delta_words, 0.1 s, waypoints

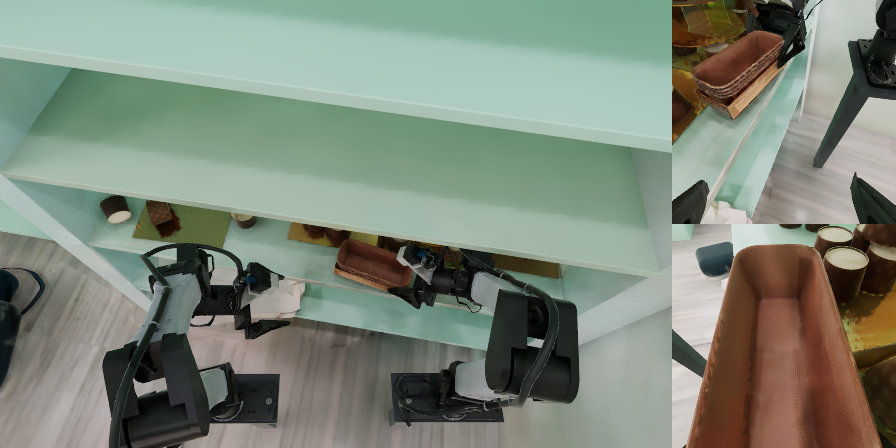R 155 870 344, -79 52 33, 39 0 92, 75. L -100 805 264, 89 44 14, 16 -1 -99, 92. Camera 917, 1 88 48, 100 -2 0

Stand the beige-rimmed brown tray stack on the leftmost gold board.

R left 2 up 6 near 6 tipnear 1 close 6 L right 0 ccw 1
